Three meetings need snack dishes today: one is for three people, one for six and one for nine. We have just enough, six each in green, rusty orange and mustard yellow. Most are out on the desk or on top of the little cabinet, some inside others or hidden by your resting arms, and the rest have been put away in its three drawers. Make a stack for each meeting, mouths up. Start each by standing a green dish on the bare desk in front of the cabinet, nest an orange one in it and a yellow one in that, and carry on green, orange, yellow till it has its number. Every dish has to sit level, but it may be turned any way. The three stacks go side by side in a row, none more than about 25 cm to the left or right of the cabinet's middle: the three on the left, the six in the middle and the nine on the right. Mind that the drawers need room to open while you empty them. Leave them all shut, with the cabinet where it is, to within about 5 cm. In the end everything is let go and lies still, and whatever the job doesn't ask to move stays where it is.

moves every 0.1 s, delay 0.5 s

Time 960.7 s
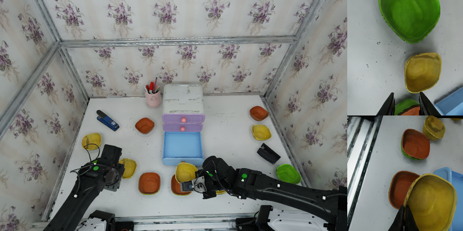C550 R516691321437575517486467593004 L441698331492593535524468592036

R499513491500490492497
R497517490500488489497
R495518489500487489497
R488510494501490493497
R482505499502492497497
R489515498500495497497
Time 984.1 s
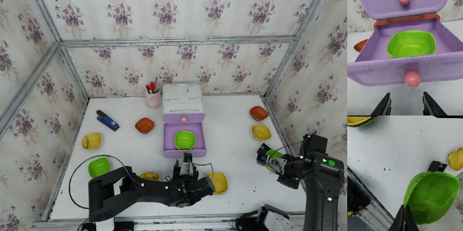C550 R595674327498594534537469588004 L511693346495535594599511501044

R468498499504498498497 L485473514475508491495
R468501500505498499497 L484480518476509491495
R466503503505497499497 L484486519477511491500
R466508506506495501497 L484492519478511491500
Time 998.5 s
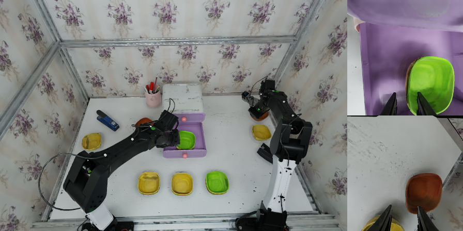C550 R612699423509591541576467556039 L501687370531584545594466497030

R499498501
hold
R501509506502498501500
R503521511504498502500
R505530509503498502500
R505540503500498503500
R504540497496498503500
R502534496496498502500
R501523495496498501487
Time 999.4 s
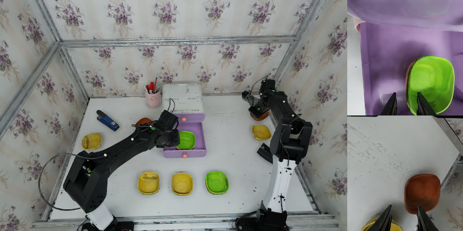C550 R612698425509589544576465555039 L501687370531584545594466497030

R500517493496498500487
R501511495497499500466
R502507497498499499473
R502507497498499499491
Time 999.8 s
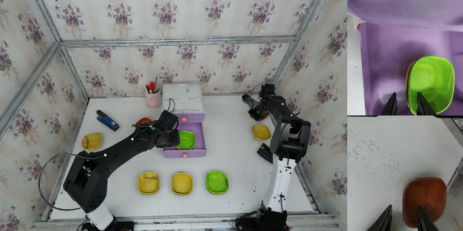C550 R614707426508590544577467554039 L501687370531584545594466497030

R502507497
R502507497
R502507497
R501495495496497500499
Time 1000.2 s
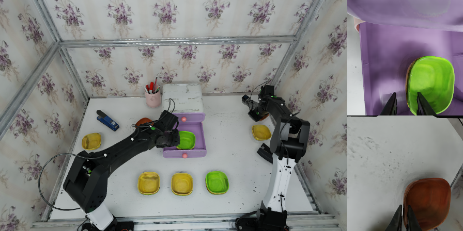C550 R614708426508590543577467555002 L501687370531584545594466497030

R499483492495496501499
R498469493496493501499
R496458493498491501499
R490456489499488502499
R485455483499485502499
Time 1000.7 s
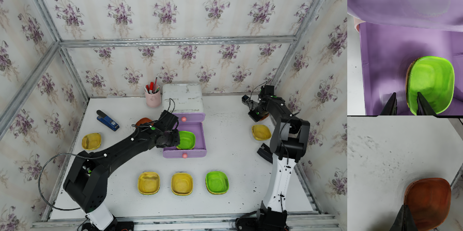C550 R615708426508590543576466556002 L501687370531584545594466497030

R480456475500484502499
R476449472503484501499
R474451467505485502499
R471461462504487502499
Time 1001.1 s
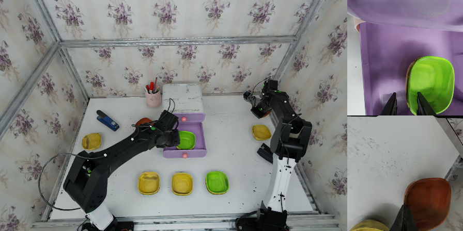C550 R616699426507590542572466561002 L501687370531584545594466497030

R469475459502487502499 L500500500500500500470
R468483460501488502499 L500500500500500500470
R466485462502487502499 L500500500500500500490
R464485464504487502499
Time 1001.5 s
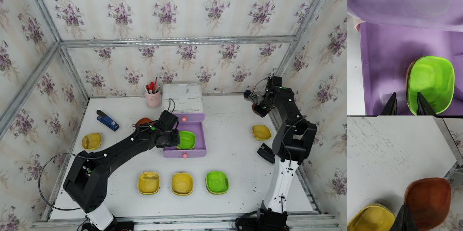C550 R612689419502591542563466570002 L501687370531584545594466497030

R465484464505487503499
R465485464505488503499
R466486465505488503499 L497489498498499501498
R466488463504488502499 L495478495497499503498
